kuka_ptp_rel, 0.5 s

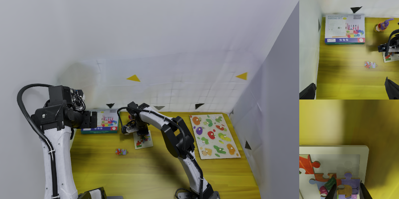R joints 37 132 104 -61 1 -62, 357 35 24, 2 1 -100, 99 15 2, 28. L joints 13 77 99 -84 6 11, 276 273 324, 48 0 -88, 1 -100 0, 92. Camera -77 23 903, 62 -4 -78, -5 -100 2

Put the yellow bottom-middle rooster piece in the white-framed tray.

R: PTP_REL {A1 0.03, A2 0.07, A3 0.29, A4 -0.21, A5 0.00, A6 0.03}
R: GRIP(24.3)
